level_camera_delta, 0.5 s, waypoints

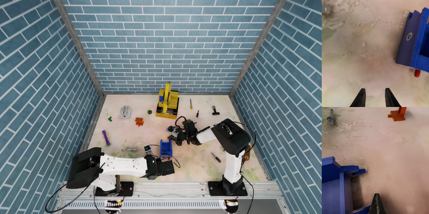R 65 856 436, -79 58 20, 24 0 97, 0. L -33 815 249, 0 88 47, 93 -17 31, 29. Camera 874, 1 77 64, 100 -1 0

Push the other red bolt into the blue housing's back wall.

R500500500500500500500 L423504478492475512501
